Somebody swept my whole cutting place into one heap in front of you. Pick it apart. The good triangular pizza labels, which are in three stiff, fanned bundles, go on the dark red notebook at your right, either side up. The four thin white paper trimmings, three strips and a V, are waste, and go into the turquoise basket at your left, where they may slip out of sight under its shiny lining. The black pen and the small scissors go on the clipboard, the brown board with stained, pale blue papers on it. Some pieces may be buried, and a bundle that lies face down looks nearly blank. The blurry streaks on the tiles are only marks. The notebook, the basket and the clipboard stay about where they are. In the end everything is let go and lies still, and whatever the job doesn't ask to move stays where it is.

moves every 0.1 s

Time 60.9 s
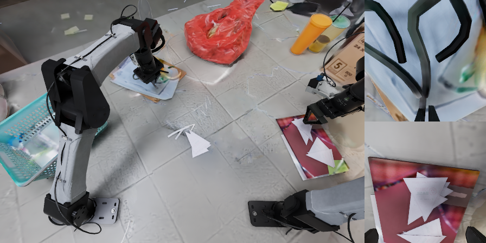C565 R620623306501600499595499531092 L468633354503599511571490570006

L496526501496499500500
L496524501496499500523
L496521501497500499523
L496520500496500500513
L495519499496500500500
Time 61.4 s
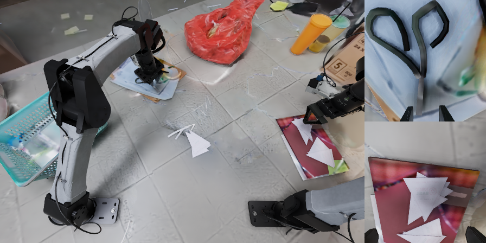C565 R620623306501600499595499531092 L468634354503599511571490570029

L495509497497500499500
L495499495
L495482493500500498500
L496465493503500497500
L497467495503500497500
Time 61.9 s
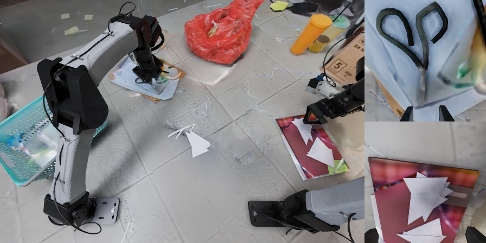C565 R620623306501600499595499531092 L468628353504599513571488570029

L497480496
L498498498
L498505499
L498505499
L498505499
L498505499
L498505499
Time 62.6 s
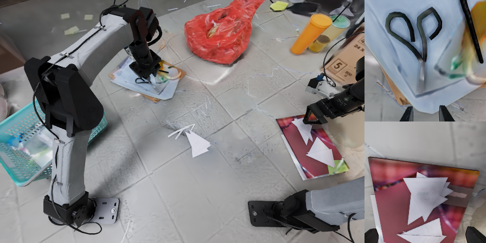C565 R620623306501600499595499531092 L467624353505599515571486570029

L499505499
L500505499
L501504499
L500504499
L500504499
L500504500
L500504499
L500504500
L500504500
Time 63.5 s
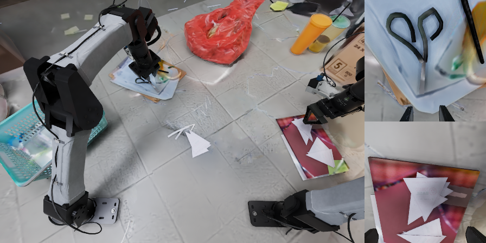C565 R620623306501600499595499531092 L467624353505599514571487569029

L500504500
L500502500
hold
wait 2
L502500494500505501500
L505500489500510502500
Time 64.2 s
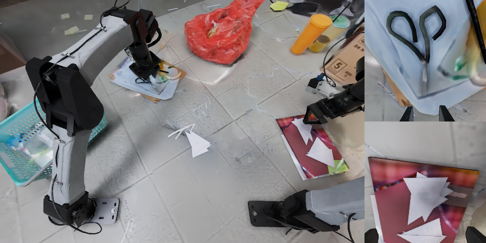C565 R620623306501600499595499531092 L467626351504599511572489569029

L508498480499517503500
L512488479502522502500
L517479477505526501500
L519474477506528501500
L518476476505529501500
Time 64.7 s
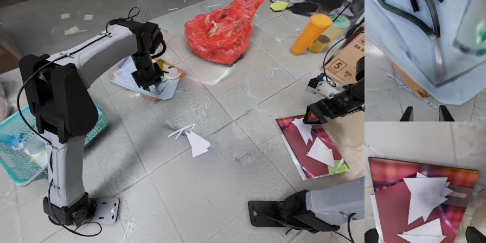C565 R620623306501600499595499531092 L469629342502600506588495548029

L516480476504529502500
L515483476504528502500
L516483476504528501500
L515482476504529501500
L515482476504529501500
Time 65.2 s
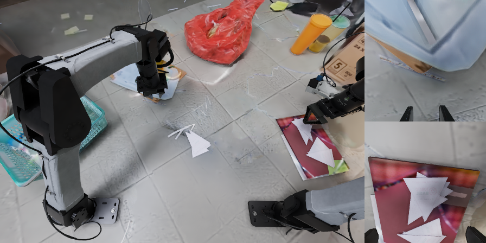C565 R620623306501600499595499531092 L474628331501600502599499515029

L515482476504529501496
L515483476504529500500
L515484476504529500500
L515484476504529500500
L515484476504528500500
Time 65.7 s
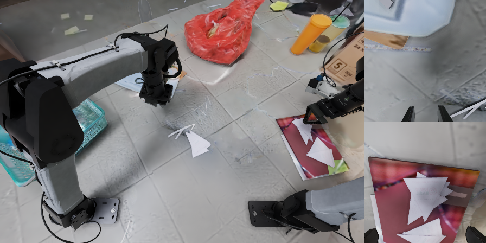C565 R620623306501600499595499531092 L478628320500600499598500480026

L515484476504528500500
L514485476504528499500
L514485476503529499500
L513486475503529499500
L514487475503529499500
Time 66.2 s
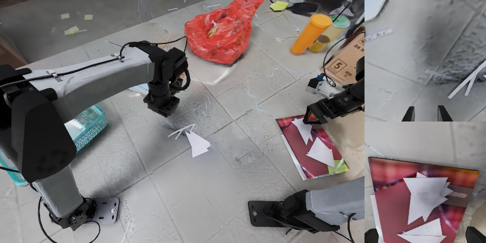C565 R620623306501600499595499531092 L483627310498600498585500448026

L513490474502528499500
L514491475502528498500
L512495477502527498500
L511496481503525497500
L510496484503521497500
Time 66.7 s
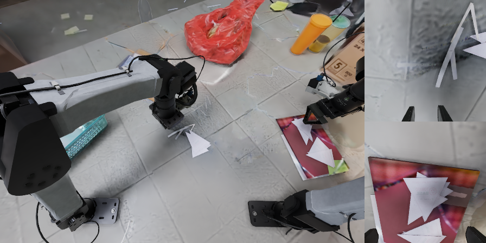C565 R620623306501600499595499531092 L486629301496600496565499424026

L508497489503514497500
L507497492503508497500
L505497494503505497500
L505497494503503497500
L506497495503502497500
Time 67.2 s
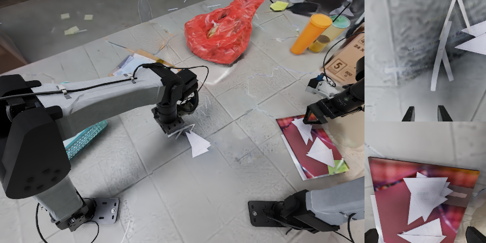C565 R620623306501600499595499531092 L487632299496600496558499419026

L507497495503502497500
L506496495503502497500
L505495495503502497500
L505493496503501497500
L505491497503501497500
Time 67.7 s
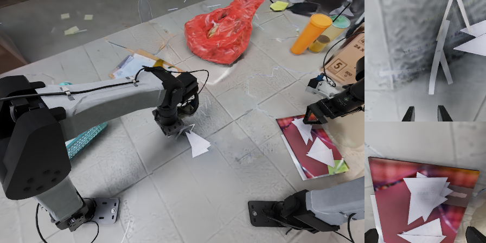C565 R620623306501600499595499531092 L487634298496600496557499418026

L506490498503501497500
L506490498503501497500
L505491498503501497500
L502494499502500498500
L500497500
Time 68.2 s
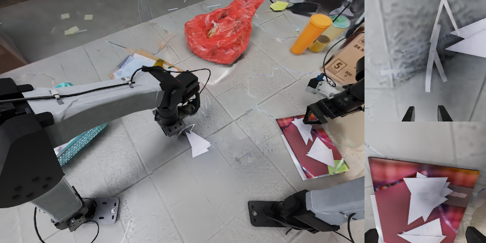C565 R620623306501600499595499531092 L489632297499600499556500417026

L500500500
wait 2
L500508499
L500515498
L500520497
L499522497
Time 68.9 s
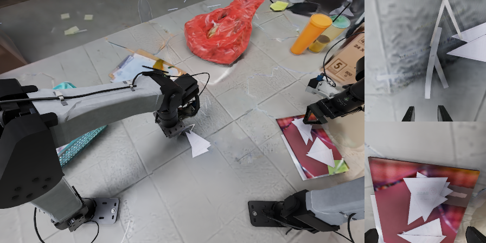C565 R620623306501600499595499531092 L489635298500600500557500417026

L499521497
L498521497
L498517497498500502500
L498515497497500503500
L497513497497500503500
